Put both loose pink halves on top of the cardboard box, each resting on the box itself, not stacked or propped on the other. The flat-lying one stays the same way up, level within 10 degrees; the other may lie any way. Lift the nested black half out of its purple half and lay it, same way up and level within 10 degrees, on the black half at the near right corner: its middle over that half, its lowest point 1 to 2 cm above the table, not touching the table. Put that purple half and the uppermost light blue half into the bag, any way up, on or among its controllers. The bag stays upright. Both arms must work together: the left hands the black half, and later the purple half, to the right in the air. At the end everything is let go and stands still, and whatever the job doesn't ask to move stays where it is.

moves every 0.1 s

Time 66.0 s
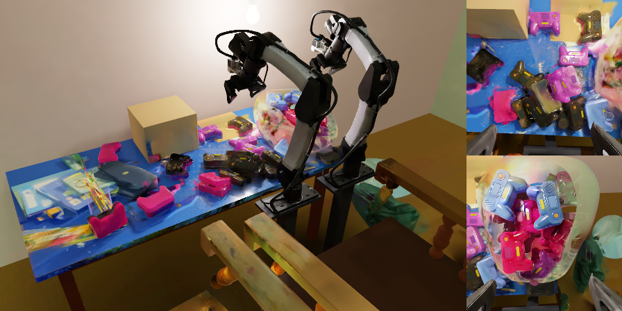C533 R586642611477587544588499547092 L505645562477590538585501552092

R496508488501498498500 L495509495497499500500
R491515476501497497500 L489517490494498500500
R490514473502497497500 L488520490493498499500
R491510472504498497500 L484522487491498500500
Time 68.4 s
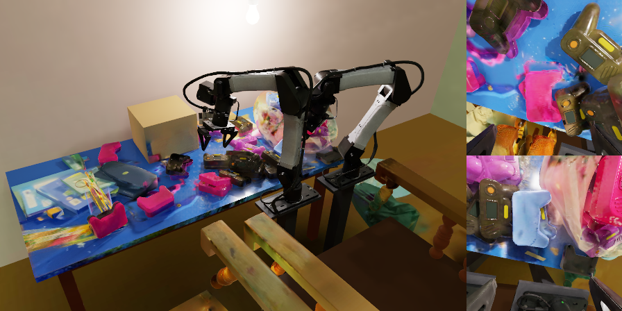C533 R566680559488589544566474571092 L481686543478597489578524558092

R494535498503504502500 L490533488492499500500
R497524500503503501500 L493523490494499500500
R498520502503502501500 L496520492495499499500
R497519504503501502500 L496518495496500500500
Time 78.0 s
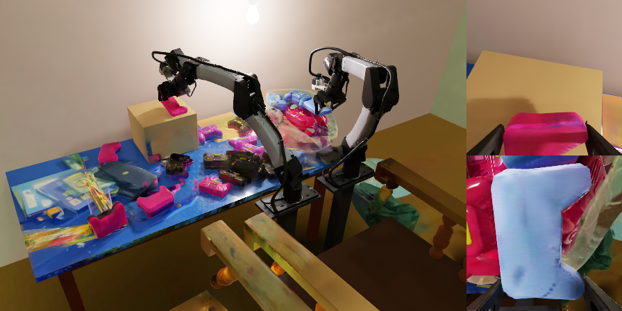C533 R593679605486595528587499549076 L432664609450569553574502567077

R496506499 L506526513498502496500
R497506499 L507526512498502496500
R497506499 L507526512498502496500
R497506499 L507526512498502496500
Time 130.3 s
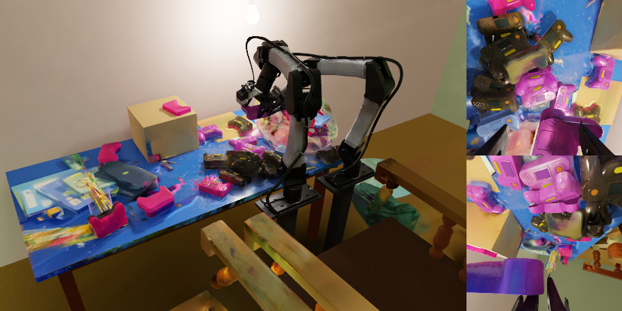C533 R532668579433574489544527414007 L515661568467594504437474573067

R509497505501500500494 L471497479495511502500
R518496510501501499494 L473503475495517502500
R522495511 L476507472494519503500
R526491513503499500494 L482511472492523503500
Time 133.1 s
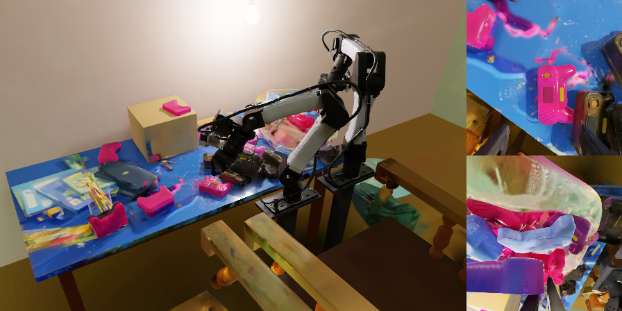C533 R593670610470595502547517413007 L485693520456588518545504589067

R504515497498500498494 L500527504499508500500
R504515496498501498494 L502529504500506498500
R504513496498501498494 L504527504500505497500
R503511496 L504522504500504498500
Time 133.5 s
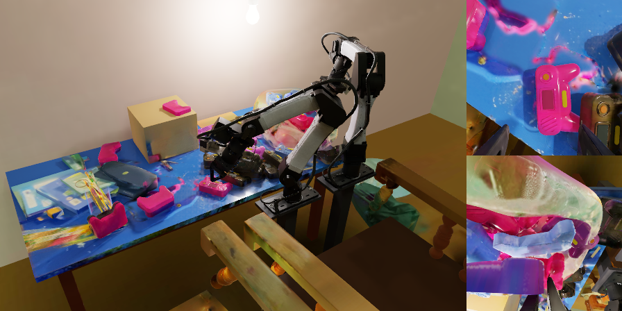C533 R593672610471596502547516413007 L484700521456588519548505588067

R503510497 L503519504500504498500
R503509496 L503517504500504498500
R503509496 L503517503500503498500
R503509496 L504517503500503499500
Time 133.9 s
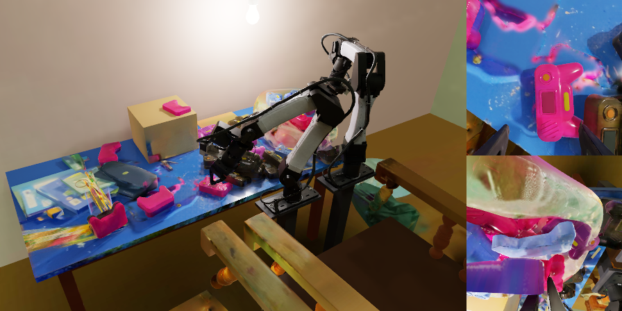C533 R593673610471596501547516413007 L484703521456588519548505588067

R503509496 L504517504500503499500
R503509496 L504515504500503498500
R503508496 L504512504500503498500
R503507496 L504509503500503498500
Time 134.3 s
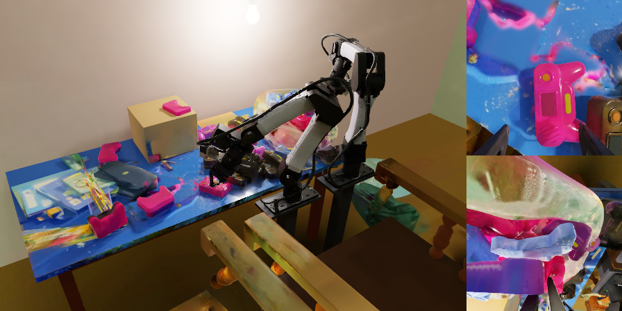C533 R593674610471596501547516413007 L484705521456588519548505588067

R503506496 L504508503500503498500
R503506496 L504508504500503498500
R503504497 L504508504500503498500
R502502498 L503506503500503499500
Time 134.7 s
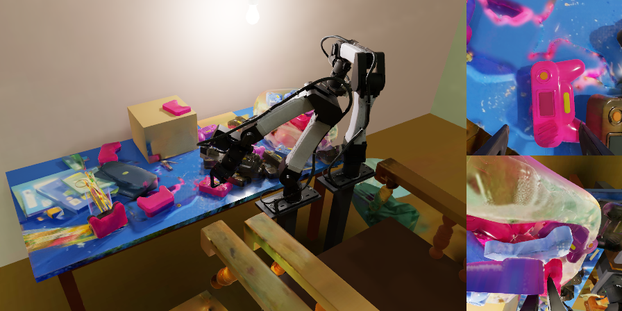C533 R594676610472596500547514413007 L484706521457588519548504587067

L502503502
R501498499 L501501502
R500498499
hold
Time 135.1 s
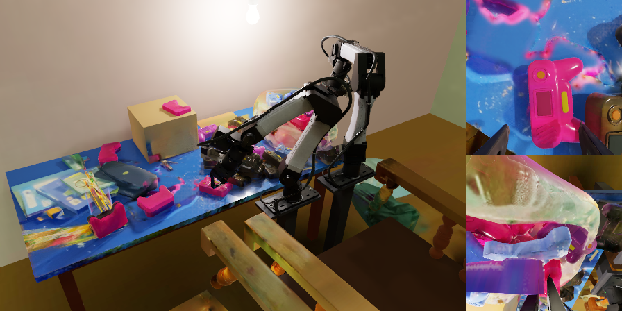C533 R594675609472596501547514413007 L485707522458588520550504587067

hold
hold
hold
R500500500500500500524 L498503502
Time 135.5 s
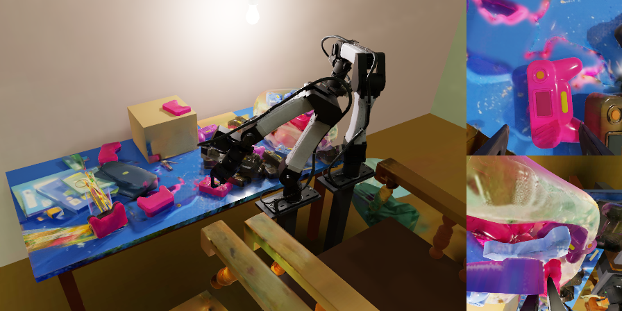C533 R594675609472596501547514413010 L485707522458588520550504586067

R500500500500500500524 L497506504
R500500501500500500516 L497510505
L498511505501498499500
R500498501 L497510503501497499500
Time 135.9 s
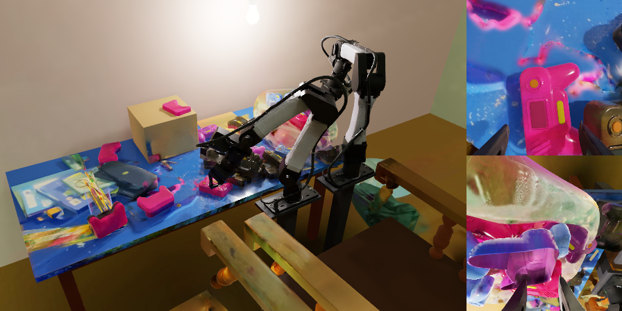C533 R594675609472596501547514413029 L483710524457588522553504585067

R501496501 L497510502501496499500
R502488504 L497510501500496499500
R504480506 L497511500500496498500
R507468508504500500500 L497510499499496498500
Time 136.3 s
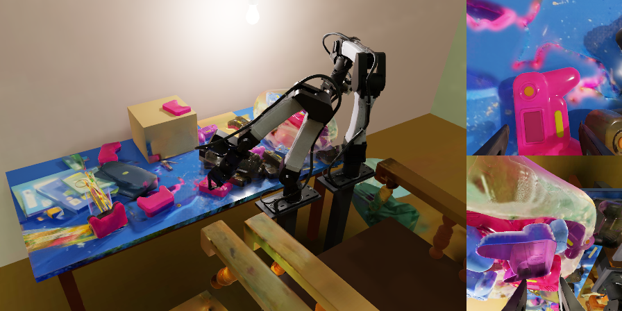C533 R595671609472596502545515412029 L482713526457588523552503585067

R510463507507499499500 L496509498499496499500
R509469506507499499500 L497507498499496499500
R510468502511498498500 L498507497499496499500
R510467497514499497500 L498507498499496499500
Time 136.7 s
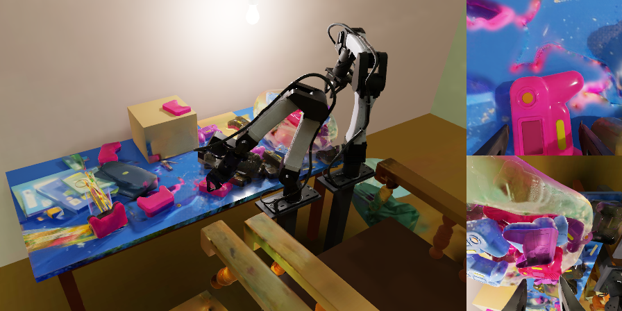C533 R598662610473596509544520412029 L481715526457588522552504585067

R510464494516499496500 L498507498499497499500
R507472495513498497500 L499506497499497499500
R507477497510498497500 L500504497500497499500
R506482498508498497500 L500502497500497499500
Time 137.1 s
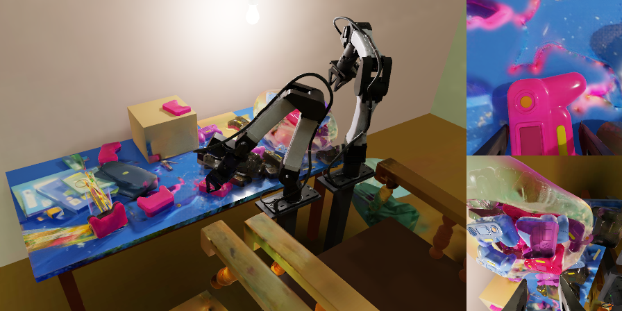C533 R600654608476595521543530415029 L480716527457588522552504585067

R506481498508498497500 L500501497499497499500
R505481497508498497500 L500501497500497499500
R505482498507499498500 L500501497500497499500
R504485498506498498500 L500501497499497499500
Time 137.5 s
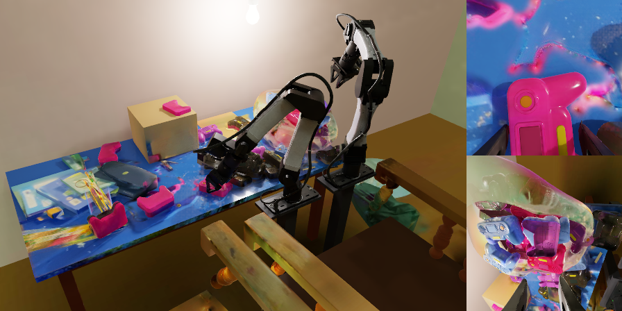C533 R602650607477593528543535417029 L480716527457588522551503586067

R504486498506498498500 L500501497
R504486498506498498500 L499500497
R504485498506498498500
R503488500505498498500
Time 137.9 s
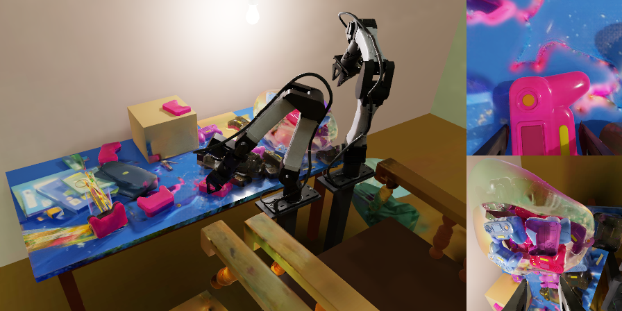C533 R602648606478592532543538418029 L480717526458588521550503587067

R502491500503498498500
R501493500502498498500
R501493501502498498500 L499498500
R501494501502498498500 L499498501
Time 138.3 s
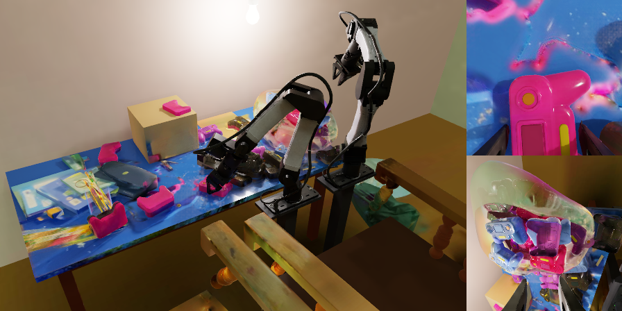C533 R603647606479592533543539419029 L481717526458588521550503587067

R501494500502498499500 L498498501
R500496500 L498498501
R500498500 L498498501
L498498501
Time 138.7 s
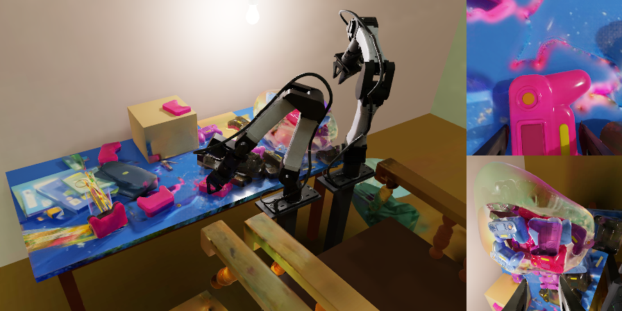C533 R603646606479592534545540420029 L481717526458588520550503587067

L498498501
L498498501
L498498501
L498498501
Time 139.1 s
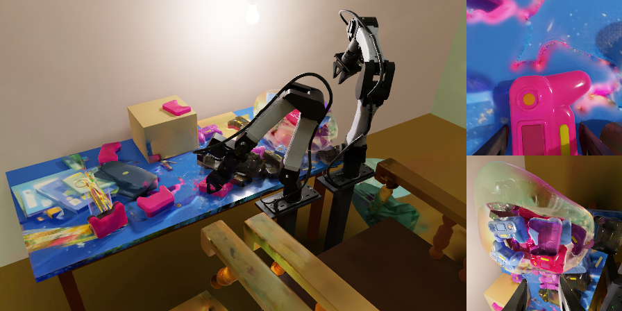C533 R603646606479592534545540420029 L480717526458588521550504587067

hold
hold
hold
hold
L500500500500500500473
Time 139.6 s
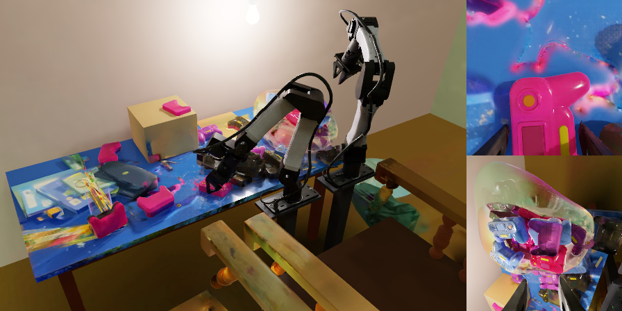C533 R603646606479592534545540420029 L480716526458588521550504587063

L500500499500500500473
L500500499500500500483
L500500500500500500483
L500500499500502500483
L500500499500504500490
L499500499500508500490
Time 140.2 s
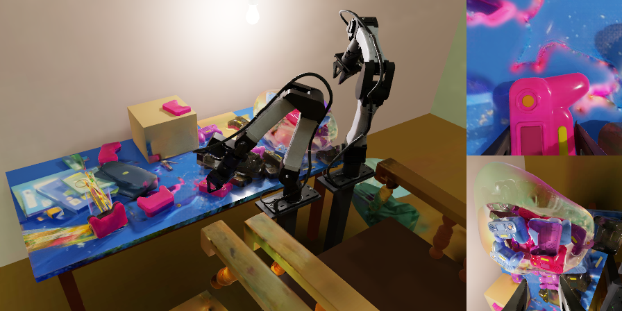C533 R603646606479592534545540420029 L480716526458588521551504586058

L499500500501513500490
L499500500501516500490
L499500501501518500490
L499499501501520501490
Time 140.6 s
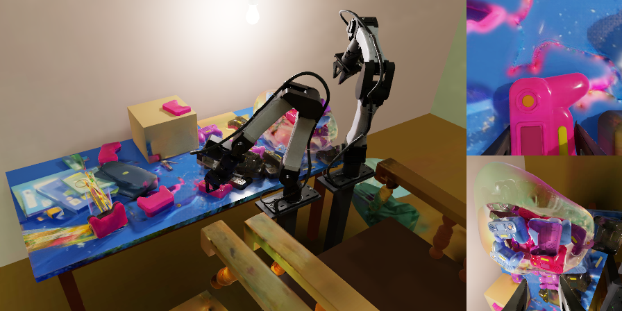C533 R603646606479592534545540420029 L480716525462589526561503579058

L499499501501521501490
L499494502501517501490
L498488503502513502490
L496475503502508502490
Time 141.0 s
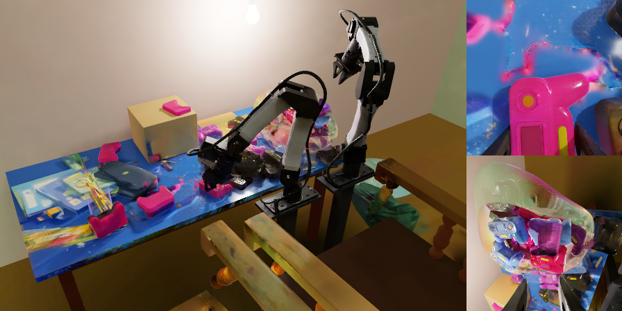C533 R603646606479592534545540420029 L480715525468590530572502569058

L495464502502505503490
L489445506503503506490
L483432511504502508490
L476429521506502509490
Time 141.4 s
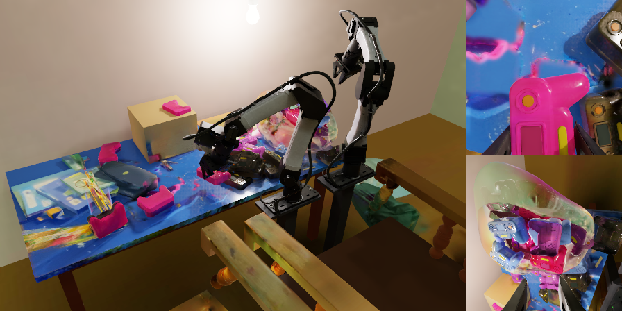C533 R603646606479592534545540420029 L477698526468589532573503568058

L473433529507501509490
L471440536508500508490
L469446539509499506490
L464457541509499504490
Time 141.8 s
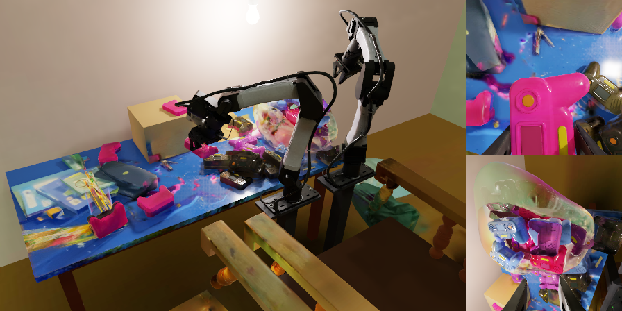C533 R603646606479592534545540420029 L466677538458583538575507566058

L461464542509498502490
L464474537508498501490
L468481532507498501490
L471485529506498502490
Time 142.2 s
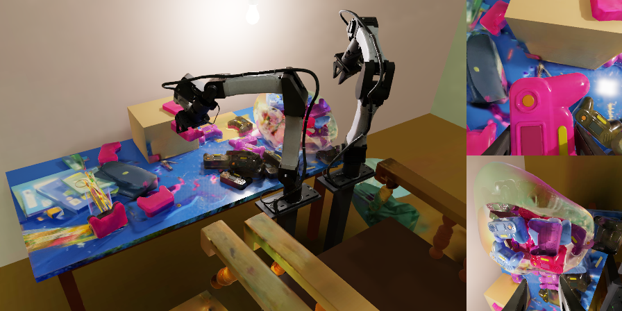C533 R603646606479592534545540420029 L454667550455578544574505567058

L479490521504499501490
L477490522504499502490
L473489524504499502490
L469489529504499502490
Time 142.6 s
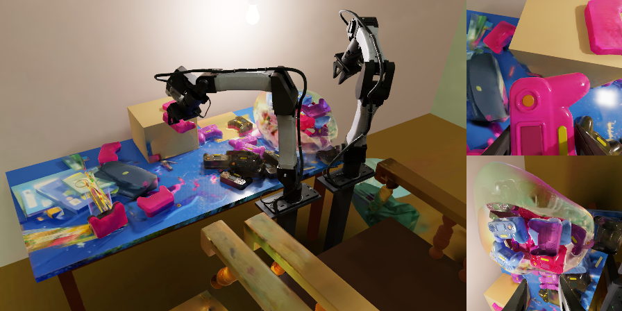C533 R603646606479592534545540420029 L446663558453575547574505567057

L477493522503499502490
L477496522503499501490
L473497525
L468498531502499501490
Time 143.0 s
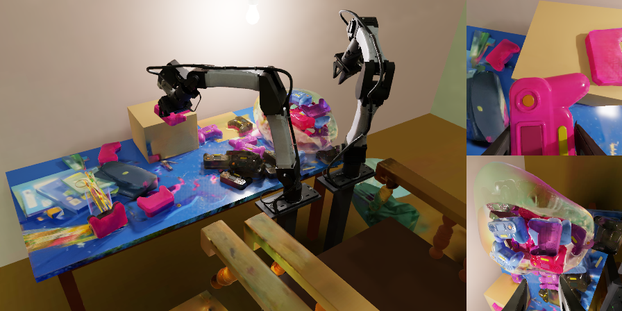C533 R603646606479592534545540420029 L437660566451572549574505567057

L478503524
L479507523
L476506525
L470507530
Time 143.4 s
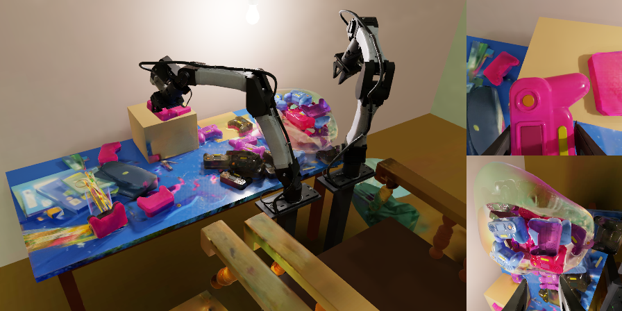C533 R603646606479592534545540420029 L429660575450572549574505567057

L478511524
L480513521
L482511519
L481509519
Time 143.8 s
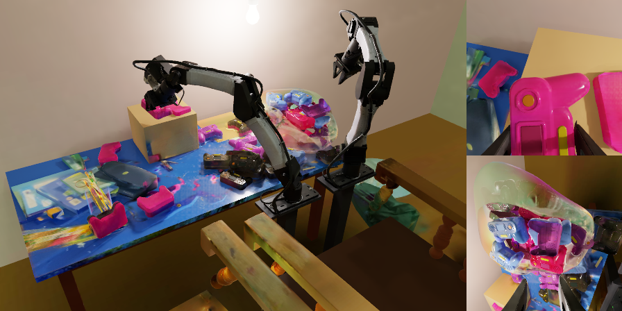C533 R603646606479592534545540420029 L422662582451572549574505568057

L485512517
L487511514
L491510510
L493511507
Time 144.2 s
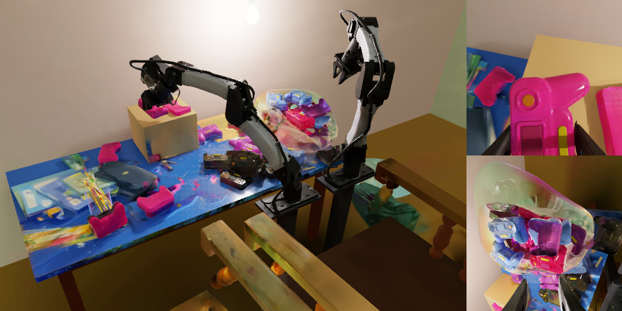C533 R603646606479592534545540420029 L418664586451572549574504568057

L495512506
L496514506
L495515506
L495516507
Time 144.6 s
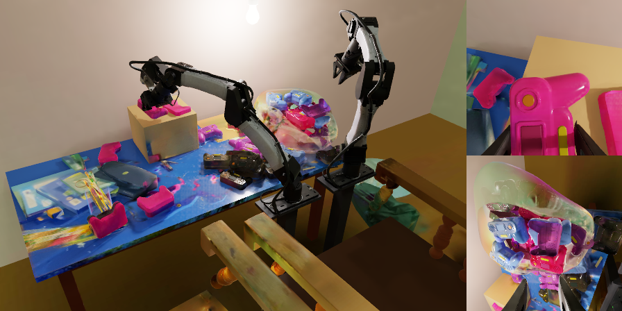C533 R603646606479592534545540420029 L417665587450571549573504568057

L495518506
L496517505
L497514504
L498510503
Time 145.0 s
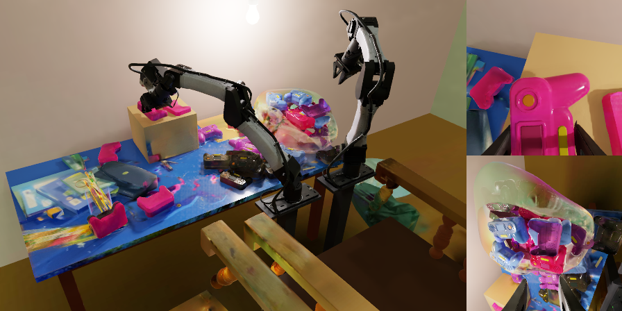C533 R603646606479592534545540420029 L417667588451572549573504568057

L498508503
L499508503
L499508503
L499509502
